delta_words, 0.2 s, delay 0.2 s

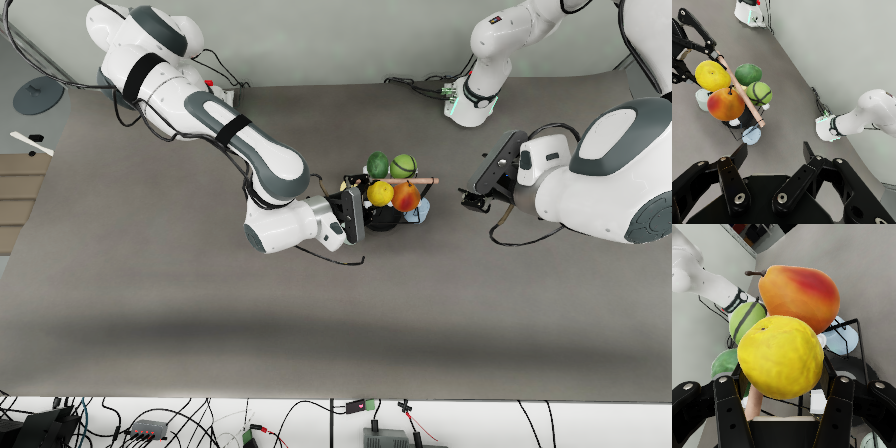R 84 672 328, 77 42 48, 12 65 -75, 64. L 296 580 329, -18 77 62, 55 -44 71, 88. Camera 936, -4 94 34, 100 4 0

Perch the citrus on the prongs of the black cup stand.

R right 5 down 4 near 2 tipright 1 close 40 L left 2 down 1 near 2 tipaway 0
